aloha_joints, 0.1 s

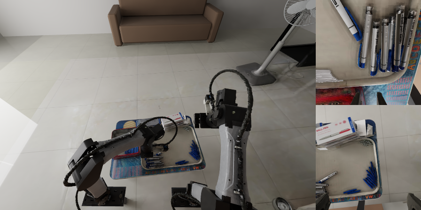R joints -13 77 98 -83 -6 -12, 275 -274 312, 48 0 -88, 1 -100 0, 93. L joints -48 99 70 -63 0 39, 200 12 78, -2 2 -100, -100 -6 2, 21. Camera -53 -47 824, 64 0 -76, 1 -100 1
[-0.833, 1.722, 1.218, -1.096, -0.001, 0.681, 0.22, -0.219, 1.338, 1.705, -1.453, -0.101, -0.204, 1.00]

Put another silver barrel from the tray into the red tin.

[-0.938, 1.716, 1.244, -1.110, -0.005, 0.524, 0.23, -0.219, 1.338, 1.705, -1.453, -0.101, -0.204, 1.00]
